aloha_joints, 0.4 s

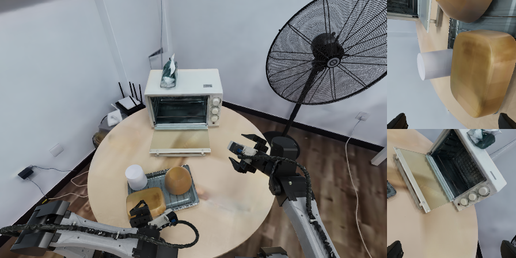R joints 5 57 57 -22 -28 -56, 319 -201 326, 77 54 -34, 60 -44 66, 93. L joints -90 87 52 -78 -57 -34, 140 133 150, 83 22 -51, -46 -24 -86, 86. Camera -122 -64 873, 70 4 -72, 5 -100 -1
[-1.571, 1.523, 0.911, -1.364, -0.988, -0.599, 0.92, 0.089, 1.001, 0.991, -0.386, -0.487, -0.973, 1.00]

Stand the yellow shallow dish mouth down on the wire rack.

[-1.527, 1.452, 1.028, -1.500, -0.922, -0.440, 1.00, 0.089, 1.001, 0.991, -0.386, -0.487, -0.973, 1.00]
